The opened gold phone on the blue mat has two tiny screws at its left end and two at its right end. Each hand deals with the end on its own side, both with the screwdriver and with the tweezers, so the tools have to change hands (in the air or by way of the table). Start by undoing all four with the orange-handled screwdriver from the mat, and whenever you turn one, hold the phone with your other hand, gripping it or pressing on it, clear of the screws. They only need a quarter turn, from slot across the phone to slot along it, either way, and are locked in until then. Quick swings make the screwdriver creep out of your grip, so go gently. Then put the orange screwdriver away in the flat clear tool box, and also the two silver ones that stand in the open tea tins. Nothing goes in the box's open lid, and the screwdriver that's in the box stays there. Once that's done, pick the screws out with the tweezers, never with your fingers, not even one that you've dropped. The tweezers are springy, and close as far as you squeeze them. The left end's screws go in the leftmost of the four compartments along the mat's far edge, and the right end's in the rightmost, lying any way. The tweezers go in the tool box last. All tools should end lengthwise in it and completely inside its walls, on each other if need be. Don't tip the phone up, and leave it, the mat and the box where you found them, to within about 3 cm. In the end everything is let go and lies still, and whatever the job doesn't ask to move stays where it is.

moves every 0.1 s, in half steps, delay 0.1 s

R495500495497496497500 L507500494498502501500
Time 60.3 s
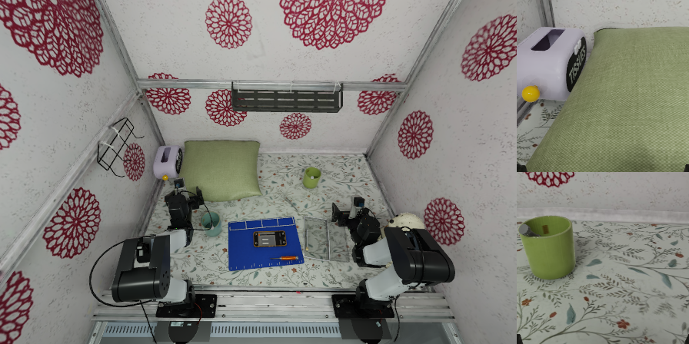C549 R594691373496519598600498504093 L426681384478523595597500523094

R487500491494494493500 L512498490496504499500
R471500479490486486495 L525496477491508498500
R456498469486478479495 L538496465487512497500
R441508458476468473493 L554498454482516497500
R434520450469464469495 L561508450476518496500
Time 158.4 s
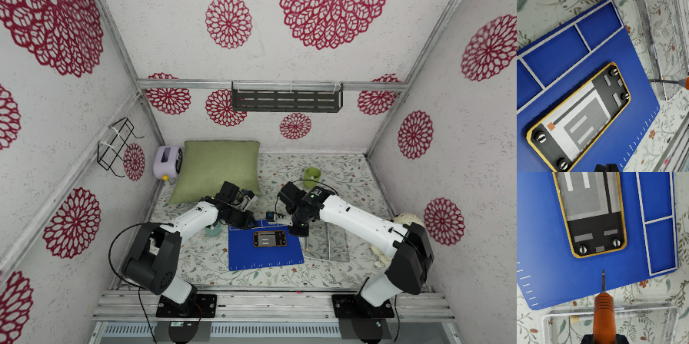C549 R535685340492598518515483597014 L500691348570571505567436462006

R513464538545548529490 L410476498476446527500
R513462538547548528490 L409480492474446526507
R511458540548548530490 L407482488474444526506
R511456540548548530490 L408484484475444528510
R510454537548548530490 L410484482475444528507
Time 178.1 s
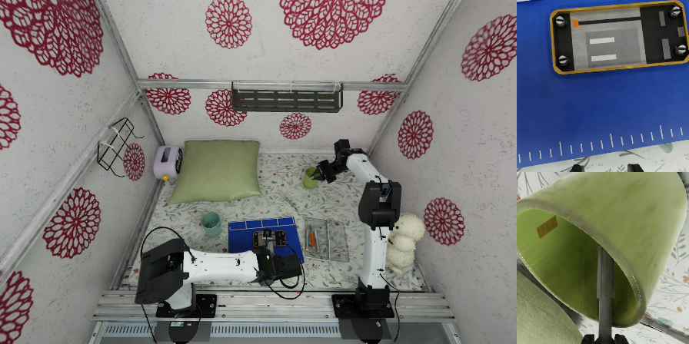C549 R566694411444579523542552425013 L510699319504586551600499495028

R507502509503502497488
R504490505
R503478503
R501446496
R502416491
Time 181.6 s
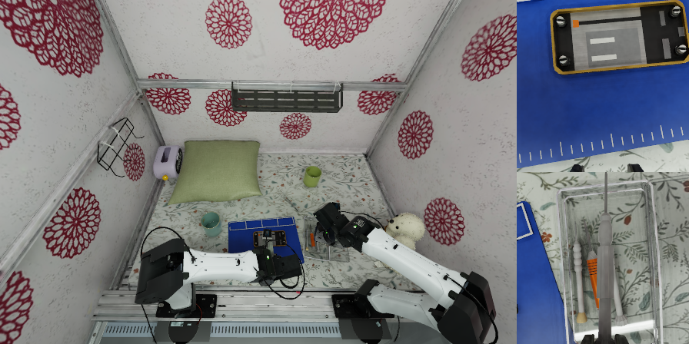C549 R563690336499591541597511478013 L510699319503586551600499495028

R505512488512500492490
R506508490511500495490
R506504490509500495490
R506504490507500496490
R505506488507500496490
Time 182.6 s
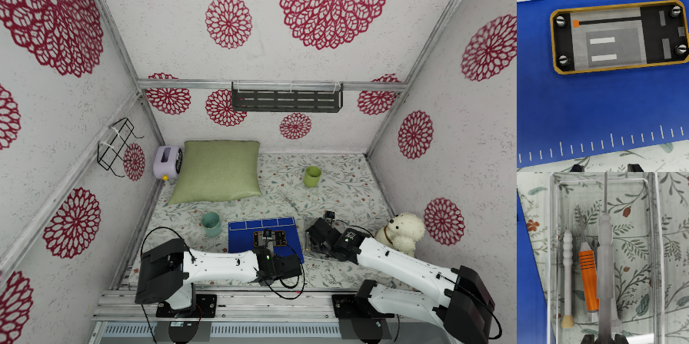C549 R562697333505588547598504483013 L510699319503586551600499495028

R509494493
R509494493
R509496493
R509500493
R506502492
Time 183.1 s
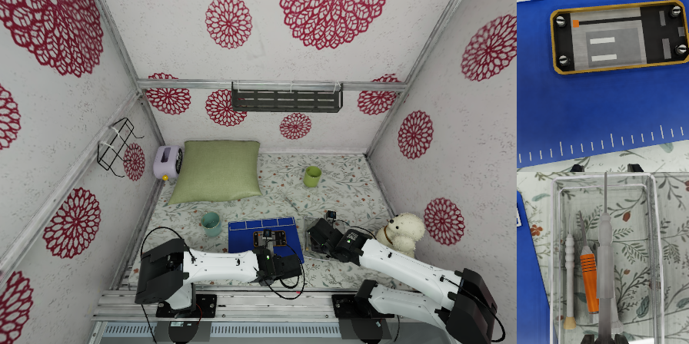C549 R562696333504587549598506482013 L510699319503586551600499495028

R505502495
R503502497
hold
hold
hold
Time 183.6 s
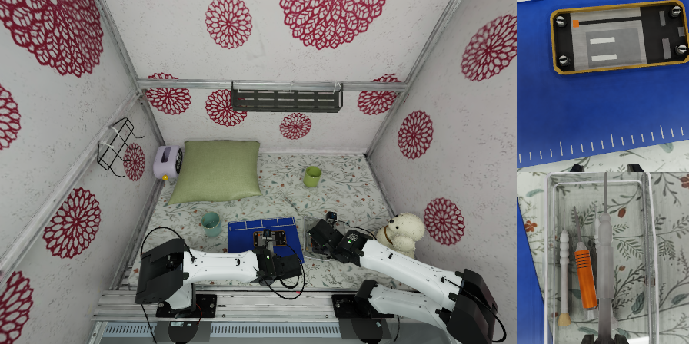C549 R563696332505587548598504482013 L510699319503586551600499495028

R502506499
R504512501500496500490
R508528500500492500490
R507538504501490502490
R505546505501486504490
R500546508502482506490
R492534508502482508490
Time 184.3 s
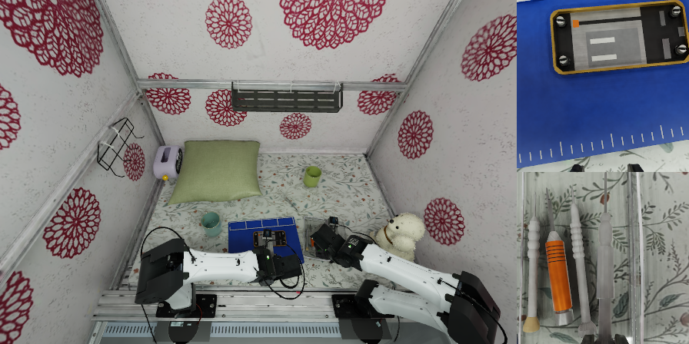C549 R568704331507588547599500484013 L510699319503586551600499495028

R484522511505484509490
R478506512505486509490
R478500512505490509490
R480496510502492508516
R484496509500494508516
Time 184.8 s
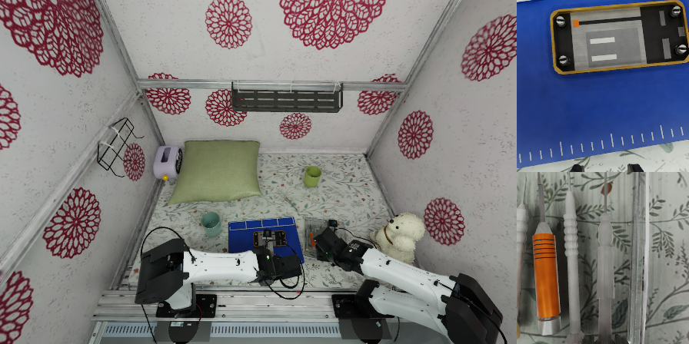C549 R568708331504588548599501490014 L510699319503586551600499495028

R487498506500494506514
R487498504500496506500
R487498504500496506500
R490498503
R494488500
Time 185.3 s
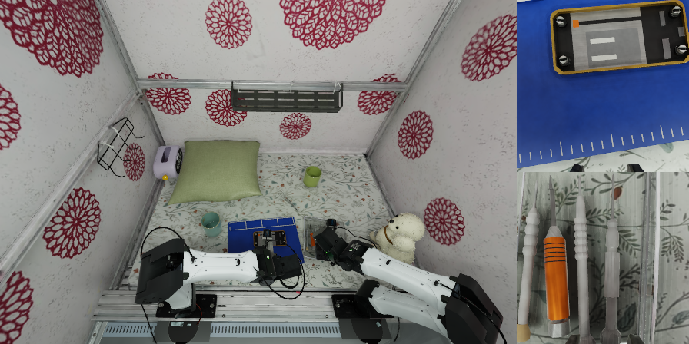C549 R567708332501588548600504491028 L510699319503586551600499495028

R497478497
R498452494
R498428494502500499500
R491424511501494498500
R488436524498488494500
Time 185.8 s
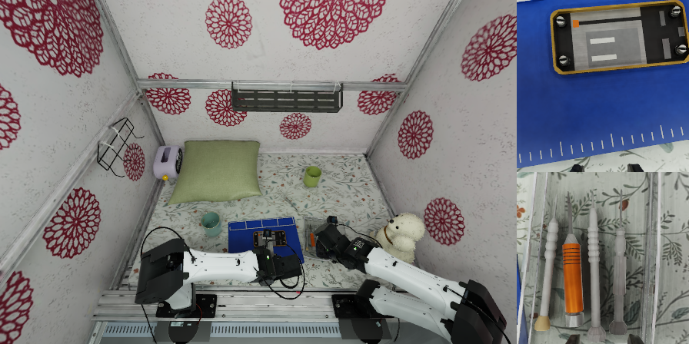C549 R565701332498587550599507493028 L510699319503586551600499495028

R481466545497480490500
R476488563497476490500
R469498569500472494500
R458496580503468497500
R448486589509466502500
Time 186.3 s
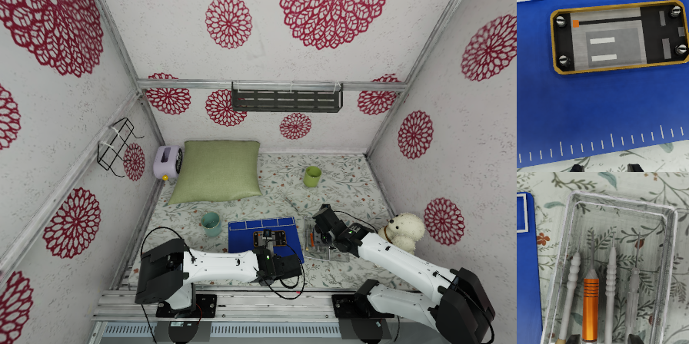C549 R562697341497588547600502503028 L510699319503586551600499495028

R444486597511466503500
R455488571511474503500
R457488570509474504500
R455488577509472502500
R452490594509470502500
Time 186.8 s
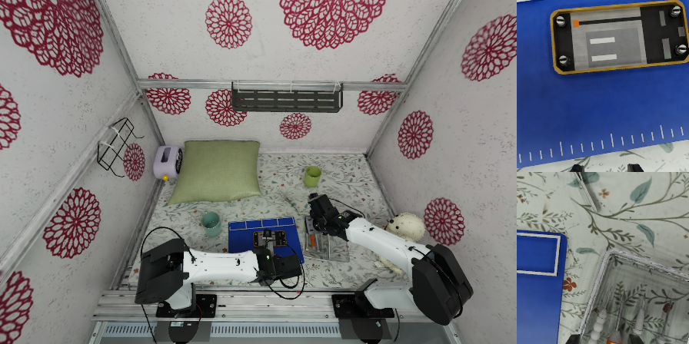C549 R556698355489587548598502520028 L510699319503586551600499495028

R460492571509476502500
R459492570509476502506
R458492572509474502506
R452494590509472502500
R464496570507478502500
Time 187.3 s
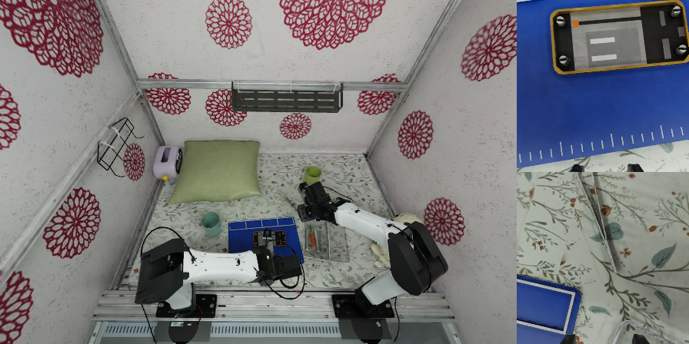C549 R549698369483586548594500534033 L510699319503586551600499495028

R463498568506476500500
R462498567504474501500
R460500573504474501500
R465502562504478501500
R470508548502480501500
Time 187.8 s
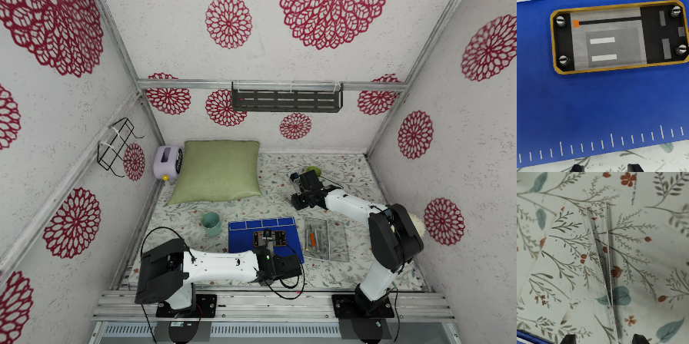C549 R543699382477585547588498547033 L510699319503586551600499495028

R474508540502484501500
R479510537502486501500
R482510532502490501500
R483508530502492501500
R483506528502492501500
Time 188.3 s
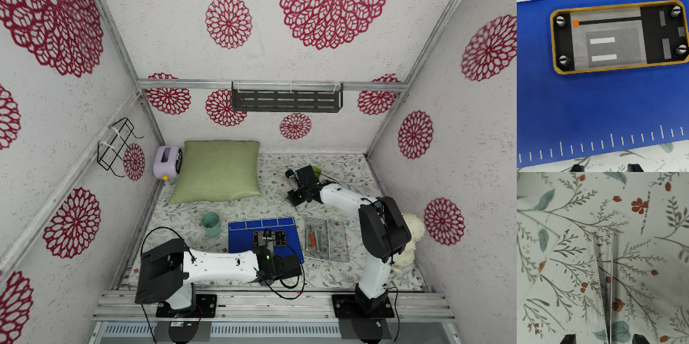C549 R540701388473585546584497554033 L510699319503586551600499495028

R486504523501494504500
R489508520
R491512519
R489514520501496502500
R488510518
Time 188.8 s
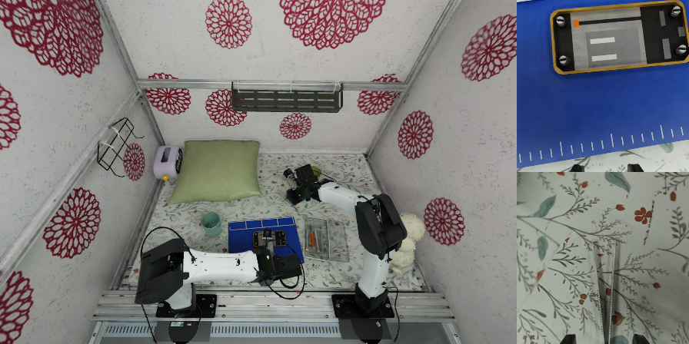C549 R539702391472585545582497557033 L510699319503586551600499495028

R490504515
R491500513
R491500513
R494502510
R497504505
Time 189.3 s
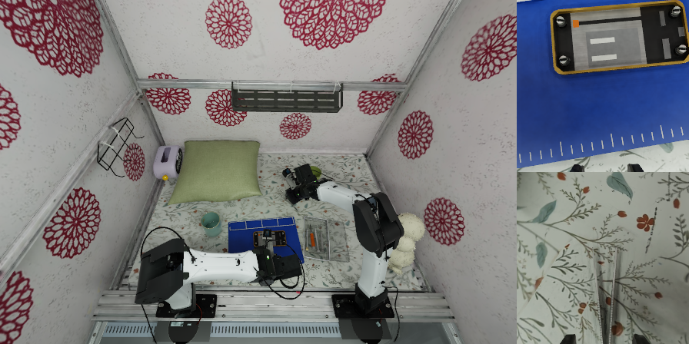C549 R538703392471584546582497558033 L510699319503586551600499495028

hold
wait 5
R500506500
R501514502498502499500
R499530504495500497500
R499540504493500496500
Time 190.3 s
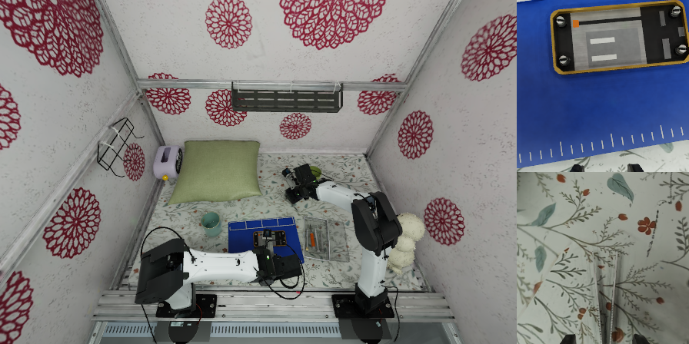C549 R537704393471584545581497558033 L510699319503586551600499495028

R499536504493500496500
R501530502495500497500
R499522504495500497500
R499520504
R501520502
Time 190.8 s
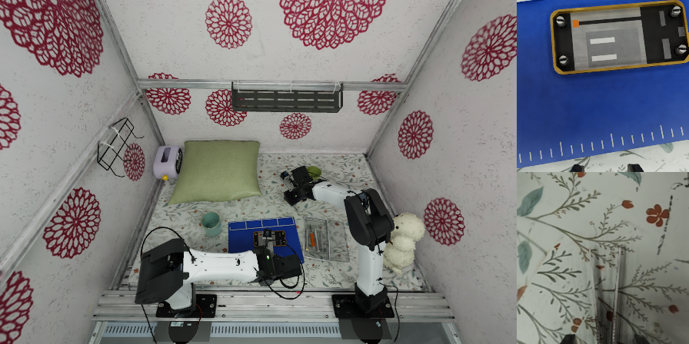C549 R537711394472587542582498558033 L510699319503586551600499495028

R502522499495500497500
R502522499
R502524499495498497500
R501518498
R501510498
